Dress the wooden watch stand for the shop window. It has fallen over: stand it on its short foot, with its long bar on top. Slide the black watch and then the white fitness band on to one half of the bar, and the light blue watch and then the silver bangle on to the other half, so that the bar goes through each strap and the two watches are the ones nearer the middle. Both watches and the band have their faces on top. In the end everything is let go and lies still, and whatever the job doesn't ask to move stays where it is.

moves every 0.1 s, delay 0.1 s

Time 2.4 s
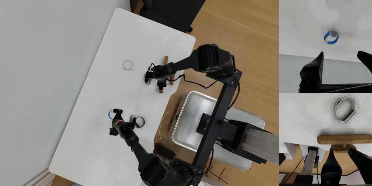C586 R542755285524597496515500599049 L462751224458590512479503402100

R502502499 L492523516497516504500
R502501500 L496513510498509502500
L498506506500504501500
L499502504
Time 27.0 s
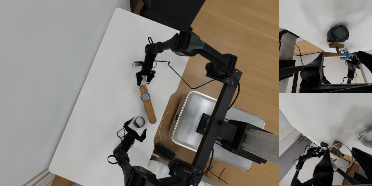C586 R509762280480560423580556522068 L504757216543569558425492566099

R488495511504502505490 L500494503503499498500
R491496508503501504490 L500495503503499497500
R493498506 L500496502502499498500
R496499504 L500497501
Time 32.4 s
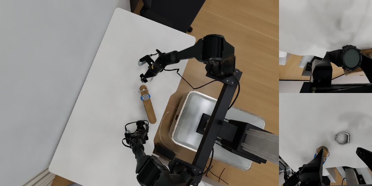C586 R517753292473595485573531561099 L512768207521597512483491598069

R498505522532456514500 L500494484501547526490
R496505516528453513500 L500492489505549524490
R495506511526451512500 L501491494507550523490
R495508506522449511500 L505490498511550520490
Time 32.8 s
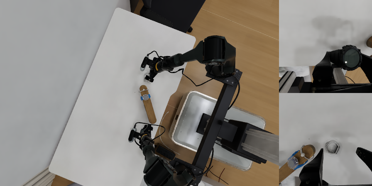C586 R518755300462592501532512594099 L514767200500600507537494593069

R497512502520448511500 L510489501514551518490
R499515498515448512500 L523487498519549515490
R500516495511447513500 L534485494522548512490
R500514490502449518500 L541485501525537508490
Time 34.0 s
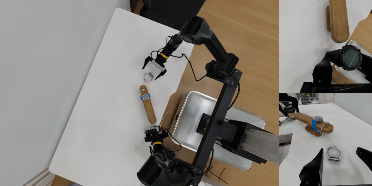C586 R520761296445551433422498562099 L529763209498586550595486526069

R503501497494498501500 L498498502
R502498499496499501500 L497497502
R501498499497500501500 L497497502
R501498500 L498498502
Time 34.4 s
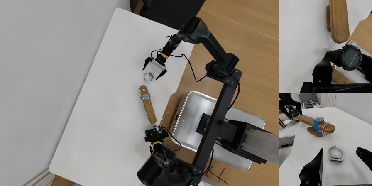C586 R520762296446547430421500561099 L529763209498586550595486527069

R501498500 L498499501
hold
hold
hold
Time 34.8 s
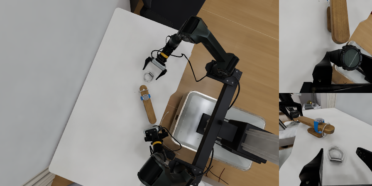C586 R520761296446545429421500561099 L528762210498586551595486528069

hold
hold
R499507498 L499498501500500502490
R497514497500501500500 L499497501500499504490
R495522495 L497497507500500506490
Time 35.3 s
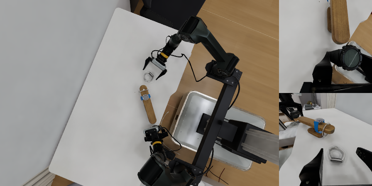C586 R521763296446545429421501561099 L528762210497586551595487528069

R493526492501502501500 L497496512500500507490
R492525493 L495496521500501505490
R492522493 L491497528501501504490
R493516494 L490499531
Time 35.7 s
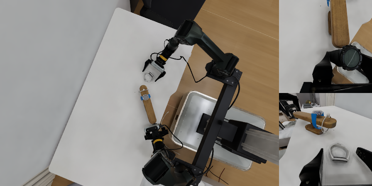C586 R520771294445545430422502563099 L527761214492586550596493528069

R494511496 L491499532
R496506497 L492500531
R497502498 L492500531
R498500498 L493500530
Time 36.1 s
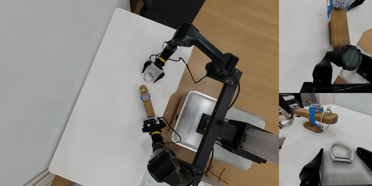C586 R519775293445545430422502563099 L523761225491586551596494527069

R498500498 L493500528
R498500498 L495502524
R498500498 L496504520
R498500498 L499507512
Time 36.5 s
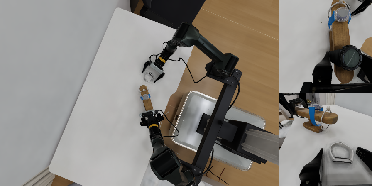C586 R518775293444545430422501563099 L519761234490585551596494528069

L502510505
L503509501
L504507500
L503505500
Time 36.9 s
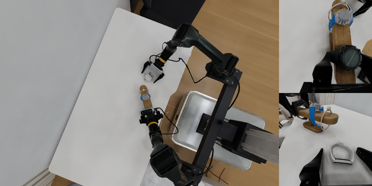C586 R518775292444545430422501563099 L519762237490586551596494528069

L503504500
L502504500
L502504500
L502503500
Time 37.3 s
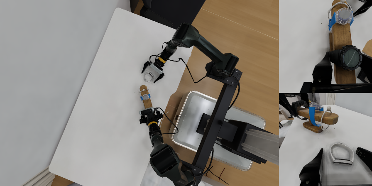C586 R518775292444545430422501563099 L519763237491586550596494528069

L501502500
hold
hold
hold
R500500500500500500460 L500500500501499500525
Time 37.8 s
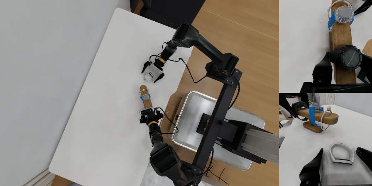C586 R518775292444545430422501563099 L520763237491586550596494528069

R500500500499500500460 L500500500501499500525
R500500500500500499460 L500500500501500500520
R500500500500500499460
R501500500500500499460
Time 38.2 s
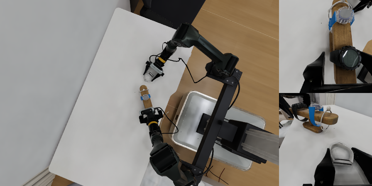C586 R518775292444545430422500563064 L519763237490586551596494529092

R500500501500500499460
R500500501500500499460
L501500498
L501500498
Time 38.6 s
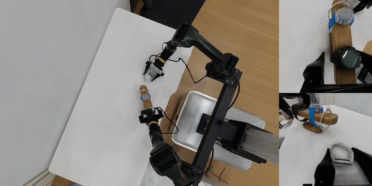C586 R518775292444545430422501563064 L519763237490585551596494529092

L501500498
hold
hold
hold
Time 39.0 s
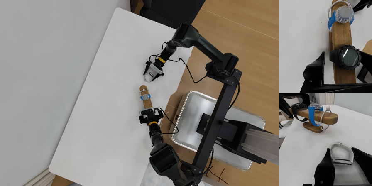C586 R518775292445545430422502563064 L520763237491586551596494529092

hold
L500490496
L501480491
L499461487501500501500
L498448482502500501500
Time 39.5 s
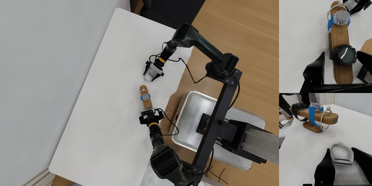C586 R518775292445546430422501563064 L520759235490585552596494528092

L476447483506495505500
L456451486510490509500
L439460482510483511500
L432465479510479511500
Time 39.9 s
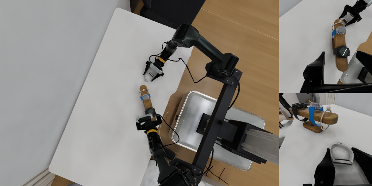C586 R518775292445546430422501563064 L511743230482580557594498533092

L435470475509478510500
L439474473508477509500
L449477475506480508500
L456479477505482507500
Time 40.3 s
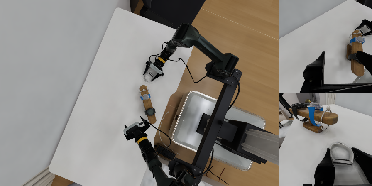C586 R518775292445546430422501563064 L492735221461573556584503554092

L466483483504486505500
L472485487504489504500
L481488494503493503500
L488490498502496503500
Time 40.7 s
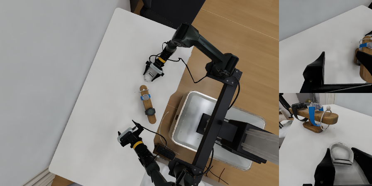C586 R518775292445546430422501563064 L483732215451570552576505565092

L491492501502498502500
L493492502502498502500
L493493502502498502500
L494493503502499502500
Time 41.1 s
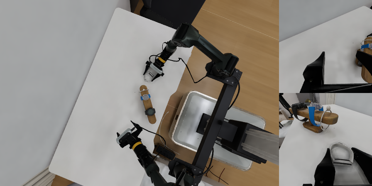C586 R518775292445546430422501563064 L482731214449569551575506566092

L495494502
L496495501
L498498501
hold
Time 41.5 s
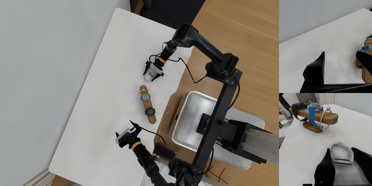C586 R518775292445546430422501563064 L480730215448568552574506567092

hold
R500488499
R499476499500500501490
R496456493504498505490
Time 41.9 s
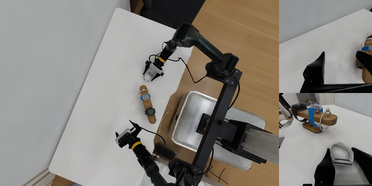C586 R517773293444545431422500563064 L480730215448567552574506567092

R496443486507495508490
R495433474512492513490
R495430465515491517490
R498432456517491518490
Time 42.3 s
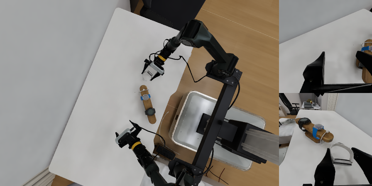C586 R514752289443545432420486558064 L480729215448567552574506567092

R500435452517492517490
R503445443516497510490
R504453437515503504490
R506473434506516488490
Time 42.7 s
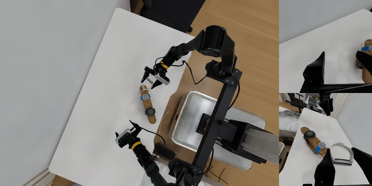C586 R514730272440547435420461545064 L480729215448567552574506567092

R506488436498528475490
R505500448487538466490
R505506460482542464490
R503506467477543466490
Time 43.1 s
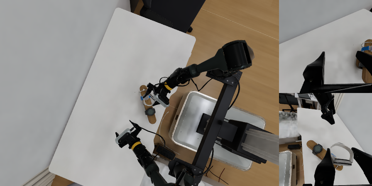C586 R516725250438561451427480566064 L480729215448567552574506567092

R504506469476542467490
R506508468475541467490
R508512467475540467490
R512518464476539466490
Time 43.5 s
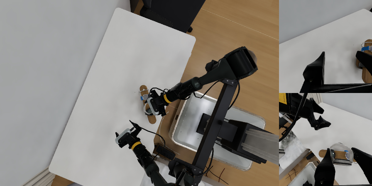C586 R516725240441572462466520592064 L480729215448567552574506567092

R515522463476539465490
R517527459478538464490
R519531457479538462490
R521538454481537461490
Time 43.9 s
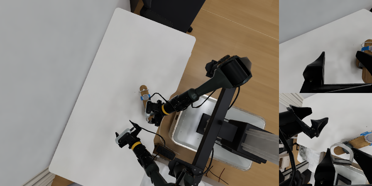C586 R519731228454582466520547586064 L480729215448567552574506567092

R523541452482536460490
R525547450483535458490
R527550450484534457490
R526552457486530458490
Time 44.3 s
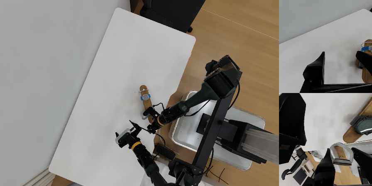C586 R523743213475590463571542556064 L480729215448567552574506567092

R525553464488527460490
R515541492492517473490
R506529516496508485490
R498515527499502494490
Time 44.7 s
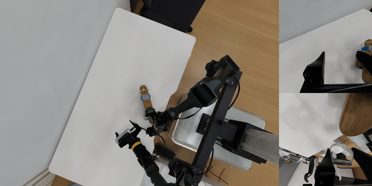C586 R529758204497590457594517529064 L480729215448567552574506567092

R497509527
R502507516
R505504506
R506502500
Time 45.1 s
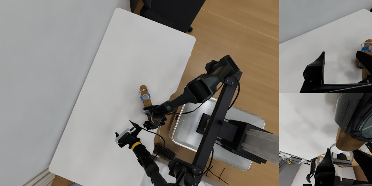C586 R526761212498590457595515527064 L480729215448567552574506567092

R506501499
R506501499
R506501499
R505501499
R505501500
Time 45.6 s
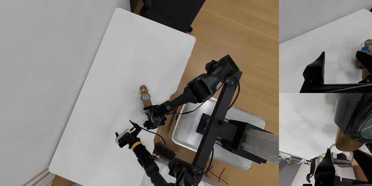C586 R527761212498590456595515528064 L480730215448567552574506567092

R504501500
R503500500
hold
hold
